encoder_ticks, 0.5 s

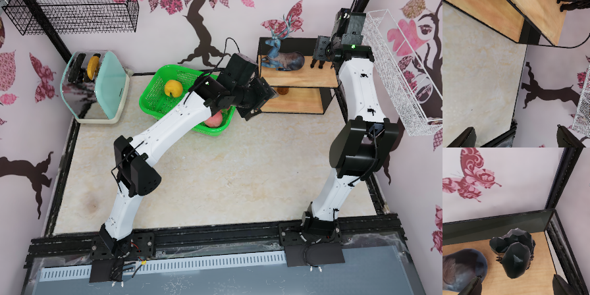R joints -10 107 107 -35 2 3, 531 -410 294, 79 -18 -58, -24 -97 -2, 64. L joints -51 127 133 -47 13 -75, 346 -179 266, 30 -71 -64, 19 -61 77, 70. Camera -140 -16 882, 48 -2 -88, -7 -100 -1
1930,3268,3264,1647,2071,2078,64,1473,3492,3563,1509,2198,1193,70

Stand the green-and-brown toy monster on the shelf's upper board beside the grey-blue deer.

1932,3217,3218,1640,2074,2078,64,1473,3492,3563,1509,2198,1193,71
